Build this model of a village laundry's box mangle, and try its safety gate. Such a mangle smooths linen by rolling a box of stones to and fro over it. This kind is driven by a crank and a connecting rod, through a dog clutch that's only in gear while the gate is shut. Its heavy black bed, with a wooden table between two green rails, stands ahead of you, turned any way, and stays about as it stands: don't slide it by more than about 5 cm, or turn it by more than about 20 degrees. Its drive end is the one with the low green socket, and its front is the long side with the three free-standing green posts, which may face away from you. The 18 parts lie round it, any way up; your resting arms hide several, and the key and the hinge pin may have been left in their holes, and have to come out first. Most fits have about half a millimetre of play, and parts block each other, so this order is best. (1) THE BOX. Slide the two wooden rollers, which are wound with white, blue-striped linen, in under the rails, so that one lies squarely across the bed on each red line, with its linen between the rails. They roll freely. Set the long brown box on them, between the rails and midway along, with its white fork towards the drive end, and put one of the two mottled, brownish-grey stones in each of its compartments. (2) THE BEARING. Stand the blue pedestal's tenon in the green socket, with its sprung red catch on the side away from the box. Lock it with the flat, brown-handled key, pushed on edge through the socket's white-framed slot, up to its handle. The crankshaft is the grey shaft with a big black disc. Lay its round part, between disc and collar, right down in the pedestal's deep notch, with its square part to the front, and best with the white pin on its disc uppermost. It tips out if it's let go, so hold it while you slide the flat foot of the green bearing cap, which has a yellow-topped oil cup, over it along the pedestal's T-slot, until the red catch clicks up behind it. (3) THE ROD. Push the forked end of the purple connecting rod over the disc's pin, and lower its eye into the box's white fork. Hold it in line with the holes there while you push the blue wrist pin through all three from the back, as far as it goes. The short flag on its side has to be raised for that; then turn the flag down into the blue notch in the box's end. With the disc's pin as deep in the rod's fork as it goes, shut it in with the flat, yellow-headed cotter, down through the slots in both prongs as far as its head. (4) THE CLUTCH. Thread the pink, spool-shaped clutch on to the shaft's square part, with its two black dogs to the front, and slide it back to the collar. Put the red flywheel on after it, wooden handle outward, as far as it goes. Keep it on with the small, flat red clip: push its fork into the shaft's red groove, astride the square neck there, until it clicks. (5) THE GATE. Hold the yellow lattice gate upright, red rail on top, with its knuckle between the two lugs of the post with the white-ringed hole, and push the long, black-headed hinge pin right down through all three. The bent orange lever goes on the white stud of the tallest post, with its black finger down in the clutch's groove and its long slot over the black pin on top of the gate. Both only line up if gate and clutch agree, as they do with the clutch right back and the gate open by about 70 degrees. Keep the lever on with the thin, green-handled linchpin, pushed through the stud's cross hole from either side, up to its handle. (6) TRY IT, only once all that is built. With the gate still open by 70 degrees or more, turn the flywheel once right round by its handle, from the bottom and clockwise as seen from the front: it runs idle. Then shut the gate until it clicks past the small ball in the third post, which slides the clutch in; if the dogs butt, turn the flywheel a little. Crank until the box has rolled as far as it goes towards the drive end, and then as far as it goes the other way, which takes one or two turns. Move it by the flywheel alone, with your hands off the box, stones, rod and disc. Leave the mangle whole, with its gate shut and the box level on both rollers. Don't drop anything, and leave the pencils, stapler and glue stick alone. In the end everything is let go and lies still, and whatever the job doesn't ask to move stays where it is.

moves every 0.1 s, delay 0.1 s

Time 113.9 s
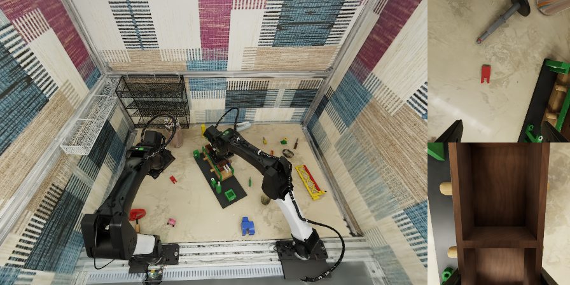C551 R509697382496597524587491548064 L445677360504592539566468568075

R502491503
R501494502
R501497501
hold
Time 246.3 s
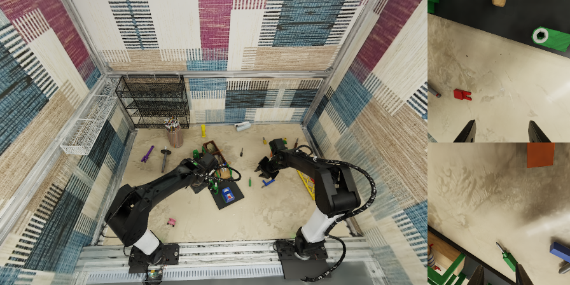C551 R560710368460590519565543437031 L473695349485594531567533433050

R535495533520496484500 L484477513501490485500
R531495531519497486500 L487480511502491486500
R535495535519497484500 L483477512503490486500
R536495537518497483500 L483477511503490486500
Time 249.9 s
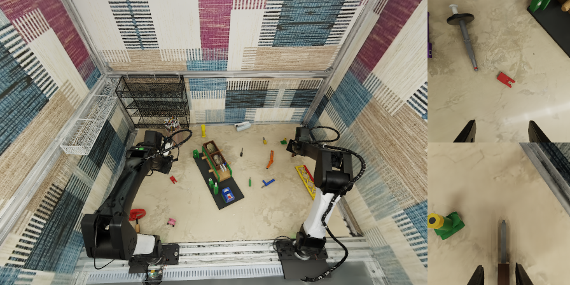C551 R620711410528577557590500456031 L444677359503592538596507474050

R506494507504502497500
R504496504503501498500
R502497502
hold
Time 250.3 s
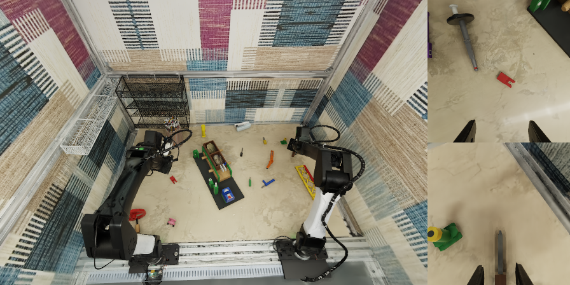C551 R622709412531575559589499455031 L444677359503592538596507474050

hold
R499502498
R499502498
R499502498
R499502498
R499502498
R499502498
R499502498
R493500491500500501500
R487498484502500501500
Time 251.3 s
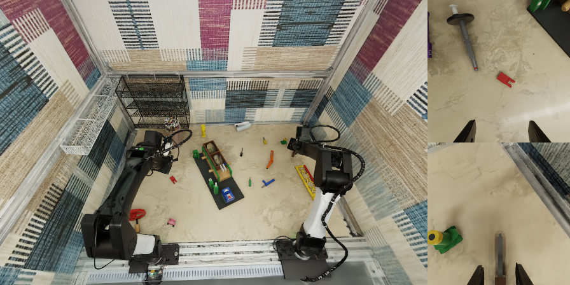C551 R622709412531574559589499455031 L444677359503592538596507474050

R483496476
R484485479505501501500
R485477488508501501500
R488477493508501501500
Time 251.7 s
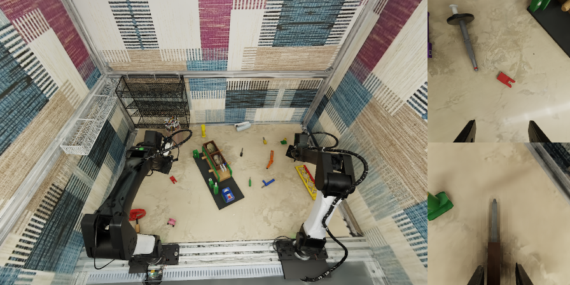C551 R618713402530577557589498455031 L444677359503592538596507474050

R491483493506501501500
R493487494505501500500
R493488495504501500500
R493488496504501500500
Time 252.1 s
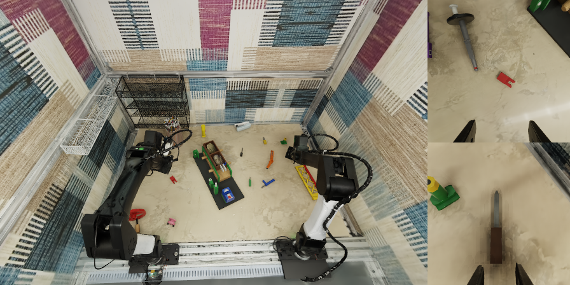C551 R616713399530576557589499455031 L444677359503592538596507474050

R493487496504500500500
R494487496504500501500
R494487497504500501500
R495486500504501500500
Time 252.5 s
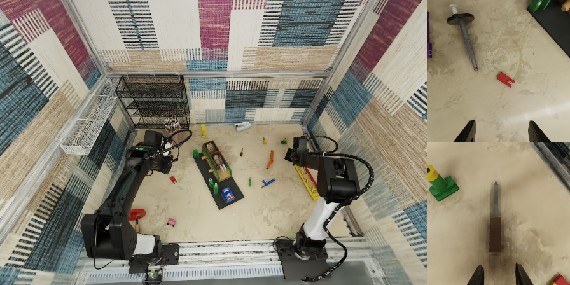C551 R615713396530576557589499455031 L444677359503592538596507474050

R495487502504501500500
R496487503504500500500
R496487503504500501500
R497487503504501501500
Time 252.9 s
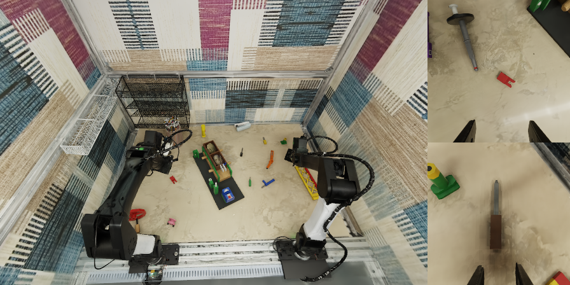C551 R615713396530576557589499455031 L444677359503592538596507474050

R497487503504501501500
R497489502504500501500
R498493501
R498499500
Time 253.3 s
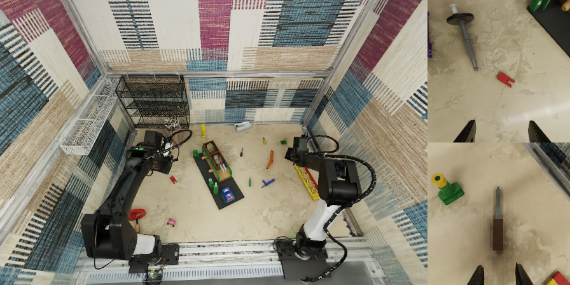C551 R614710397530574560589501454031 L444677359503592538596507474050

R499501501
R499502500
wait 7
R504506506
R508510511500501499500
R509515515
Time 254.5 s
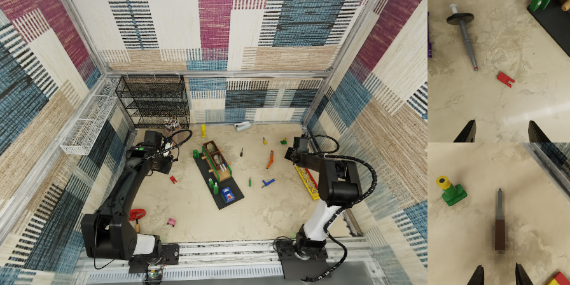C551 R614710397529574561589502455031 L444677359503592538596507474050

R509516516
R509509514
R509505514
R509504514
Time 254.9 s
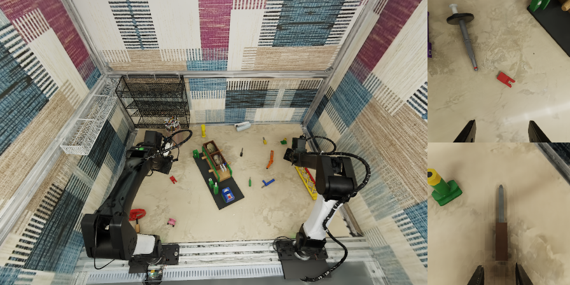C551 R615715400530575560589501454031 L444677359503592538596507474050

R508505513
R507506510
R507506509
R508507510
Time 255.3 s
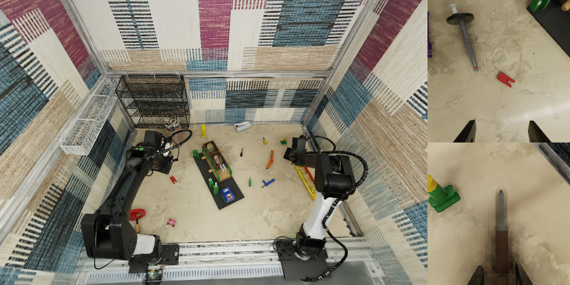C551 R616717401530574560589502454031 L444677359503592538596507474050

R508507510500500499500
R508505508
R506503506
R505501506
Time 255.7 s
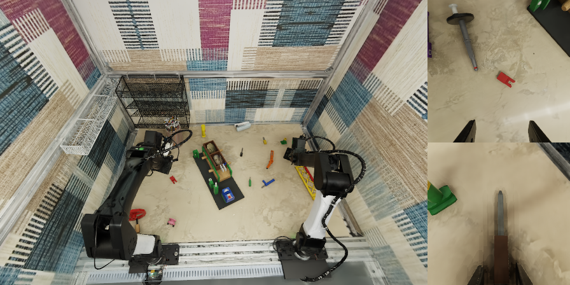C551 R617718403530574560589502454031 L444677359503592538596507474050

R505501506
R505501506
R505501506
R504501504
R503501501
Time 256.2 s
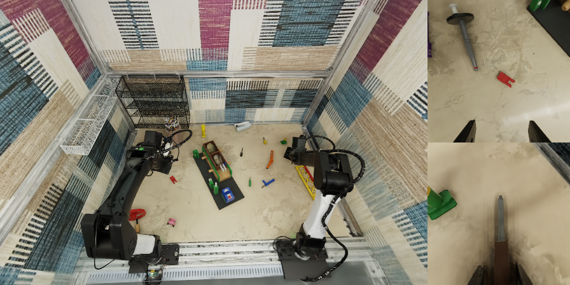C551 R618718404530574560589501454031 L444677359503592538596507474050

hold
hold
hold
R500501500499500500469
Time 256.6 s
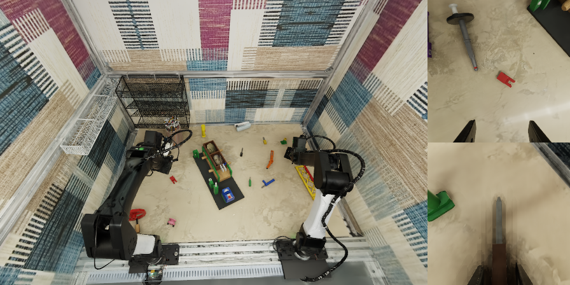C551 R618718404530574560589501454031 L444677359503592538596507474050

R500500500499500500469
R500500500499500500487
R500501498499500500488
R500501498499500500488
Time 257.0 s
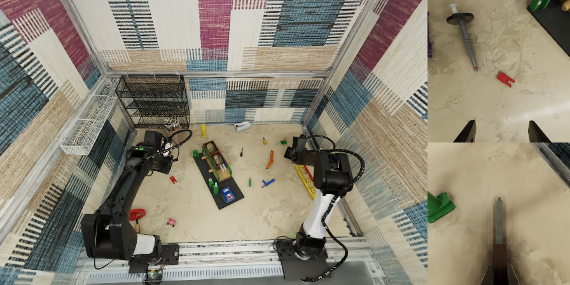C551 R618718404530574560589501454012 L444677359503592538596507474050

R499496496
R499491493497500500490
R499485492
R498479491
R497472493500500500490
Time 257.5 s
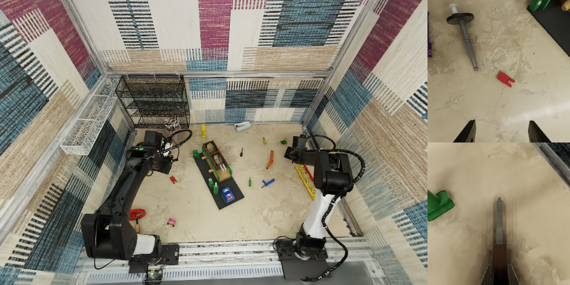C551 R618718403530576558589500454013 L444677359503592538596507474050

R496466499503500500490
R497469502504500500490
R497475503504500500490
R498482502504500500490
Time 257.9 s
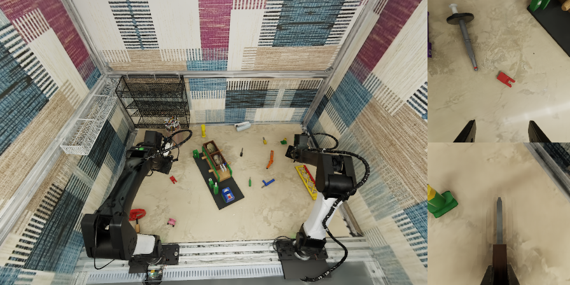C551 R618713402530576558589500454013 L444677359503592538596507474050

R497486501
R497485502503500500490
R497485502503500500490
R499487501503500500490
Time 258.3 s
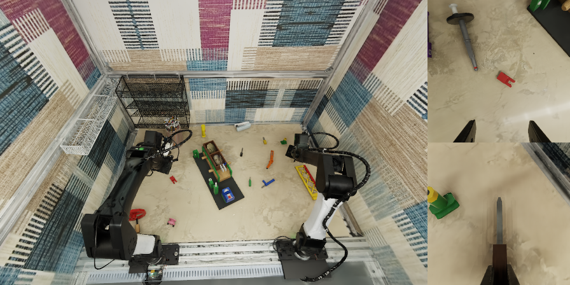C551 R618712402530576558589500454013 L444677359503592538596507474050

R499490502
R499496501
hold
hold
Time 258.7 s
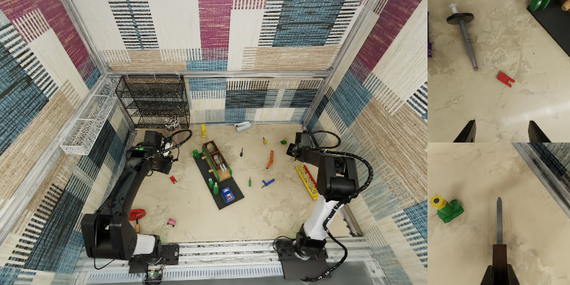C551 R618709403530574560589500454013 L444677359503592538596507474050

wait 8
R488499494
R476497487499499501490
R465494481498498500490
R463488478499498500490
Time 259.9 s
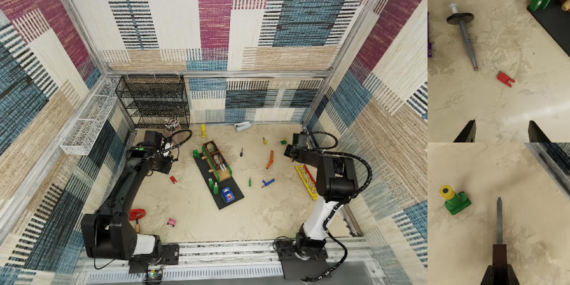C551 R612710401528575560590501456013 L444677359503592538596507474050

R470487478499499499490
R473491474498499499490
R474494471497499499490
R474496469496498499490
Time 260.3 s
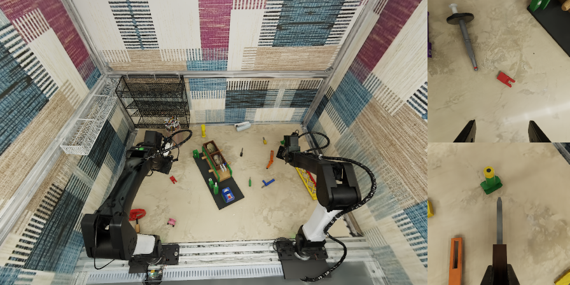C551 R598705395523575562592503462013 L444677359503592538596507474050

R473496468496498499490
R474496467497498498490
R476497466497498498490
R477499464496498498490
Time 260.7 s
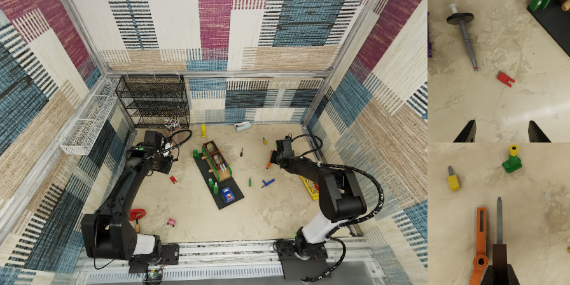C551 R588703387519575563594503467013 L444677359503592538596507474050

R479499463496498498490
R481500464497499498490
R481502462497498497490
R482503461496498497490
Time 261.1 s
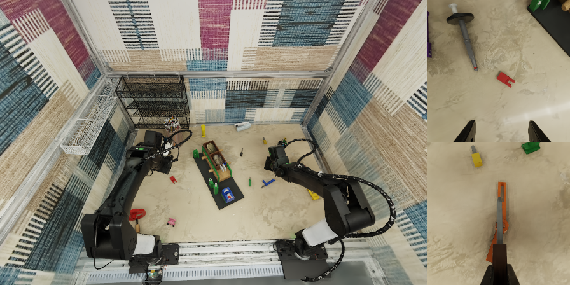C551 R577701378514576564596504473013 L444677359503592538596507474050

R483503462496498497490
R484504462497498497490
R484505461497498497490
R486506461497498496490
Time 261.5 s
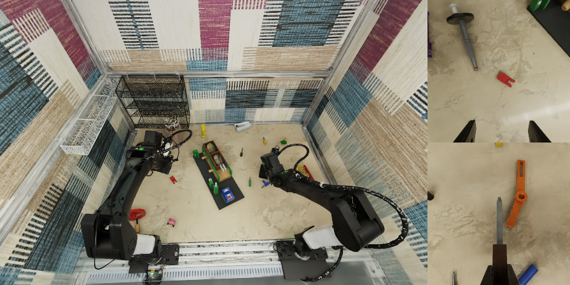C551 R567701366508577564598505482013 L444677359503592538596507474050

R487506461497497496490
R488506461497497496490
R490507462497498495490
R491507461498497495490
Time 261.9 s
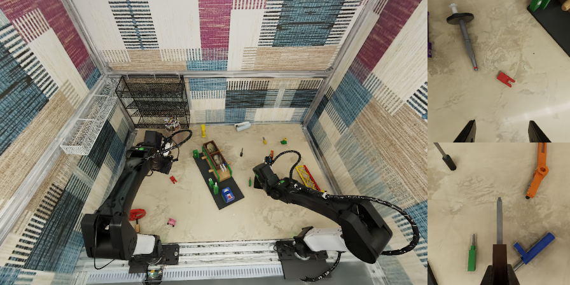C551 R558702354502577563599505490013 L444677359503592538596507474050

R493507459498497494490
R497507461499497494490
R498506461500496494490
R501506460501496494490
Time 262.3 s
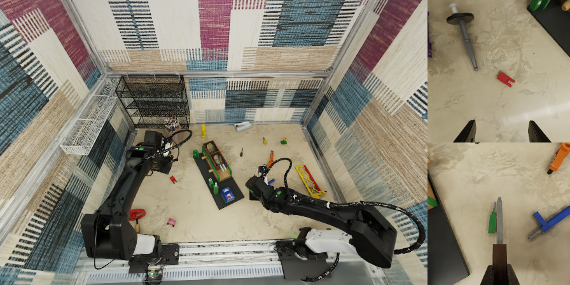C551 R550703342496577563600505500013 L444677359503592538596507474050

R502506461501496494490
R503505462502495495490
R503505462504493495490
R505505465504493495490
